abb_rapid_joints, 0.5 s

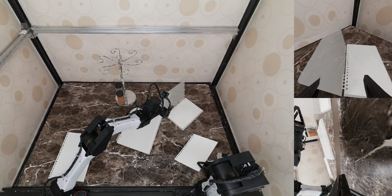R joints -78 83 28 -76 -46 -47, 130 -331 73, 62 59 -51, -41 -31 -86, 3. L joints -48 140 106 13 -5 -1, 469 -195 114, 68 -64 -36, -68 -73 -1, 72. Camera -124 -57 886, 64 -2 -77, -1 -100 1
T_ROB_R: MoveAbsJ [-78.2,82.8,27.8,-75.9,-46.5,-47.4], vmax, fine, tool0;
T_ROB_R: g_MoveTo 3.3;
T_ROB_L: MoveAbsJ [-48.0,139.9,106.0,13.1,-4.5,-1.4], vmax, fine, tool0;
T_ROB_L: g_MoveTo 71.6;

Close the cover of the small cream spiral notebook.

T_ROB_R: MoveAbsJ [-78.1,82.6,25.9,-65.6,-43.3,-42.1], vmax, fine, tool0;
T_ROB_R: g_MoveTo 59.7;
T_ROB_L: MoveAbsJ [-53.0,140.4,111.3,4.4,1.4,0.9], vmax, fine, tool0;
T_ROB_L: g_MoveTo 77.2;
